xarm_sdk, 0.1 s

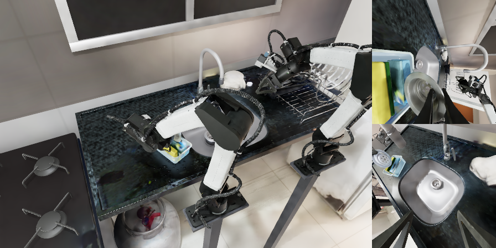R 320 -154 172, 39 58 -71, 64 -73 -24, 82. L 304 254 136, 64 -66 -39, 17 -37 91, 17. Camera -346 503 794, 66 -31 -69, -42 -91 0
right.set_servo_cartesian([320.0, -153.8, 171.9, -161.3, -41.2, 28.8])
right.set_gripper_position(741)
left.set_servo_cartesian([304.4, 253.7, 135.7, 113.1, -7.3, 40.9])
left.set_gripper_position(155)

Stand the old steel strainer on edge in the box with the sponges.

right.set_gripper_position(737)
left.set_servo_cartesian([307.6, 266.5, 131.9, 113.8, -16.8, 41.7])
left.set_gripper_position(20)
